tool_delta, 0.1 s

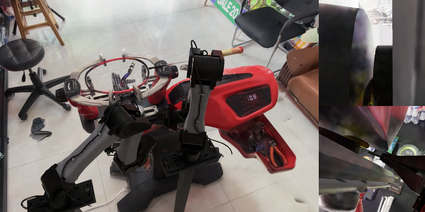R -20 839 611, -87 45 21, -4 36 -93, 28. L -152 907 614, -40 13 91, 1 -99 14, 3. Camera 1752, 0 77 63, 100 0 0

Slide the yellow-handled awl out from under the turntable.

R500500500500500500499 L507497500500503502497
